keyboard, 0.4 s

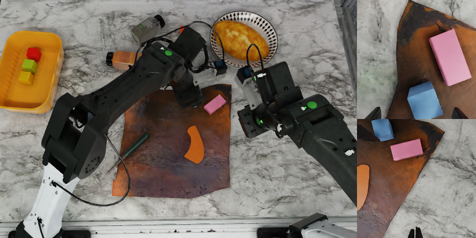R 180 721 284, -17 92 36, 90 0 43, 0. L 55 809 389, 37 92 12, 31 0 -95, 66. Camera 863, 1 93 36, 100 -2 0

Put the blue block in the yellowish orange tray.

L> a3 f16 s5 k2 j1 z3
